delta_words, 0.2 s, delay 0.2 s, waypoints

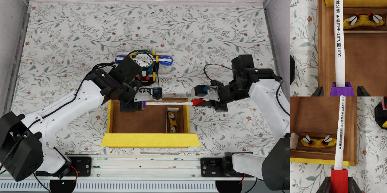R 197 750 227, -67 74 -3, -5 0 100, 26. L -5 756 225, 48 88 -2, -2 -1 -100, 41. Camera 867, 1 95 31, 100 -1 0

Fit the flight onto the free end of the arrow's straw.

R right 8 down 6 tipright 3 close 7 L left 7 down 3 away 4 tipaway 1 ccw 1 open 1
